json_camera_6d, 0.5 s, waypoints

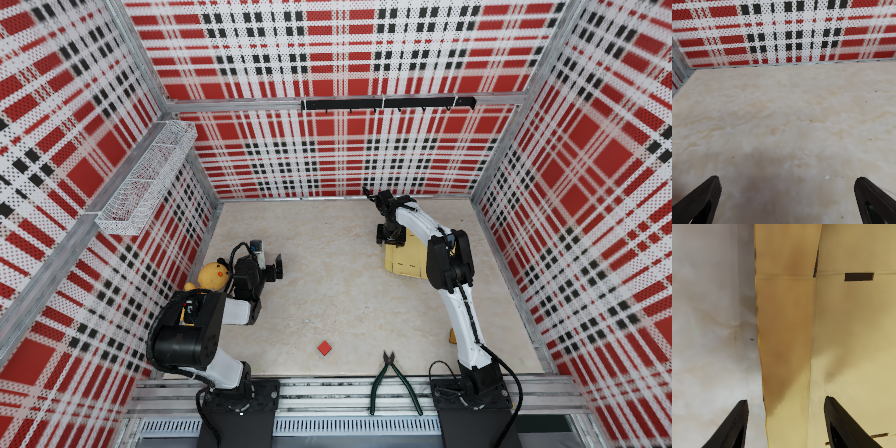R 201 77 1034, 6 54 84, 98 10 -14, 54. L -240 112 928, 2 -50 86, 100 3 0, 95. Camera 884, -2 -64 -77
{"right": {"position": [0.201, 0.077, 1.034], "rotation": [0.160, -0.837, 0.523, 0.985, 0.101, -0.140], "gripper": 0.054}, "left": {"position": [-0.240, 0.112, 0.928], "rotation": [0.026, -0.864, -0.503, 0.999, 0.032, -0.002], "gripper": 0.095}}

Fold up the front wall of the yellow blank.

{"right": {"position": [0.206, 0.078, 1.040], "rotation": [0.153, -0.855, 0.495, 0.987, 0.104, -0.127], "gripper": 0.054}, "left": {"position": [-0.240, 0.112, 0.928], "rotation": [0.026, -0.864, -0.503, 0.999, 0.032, -0.002], "gripper": 0.095}}
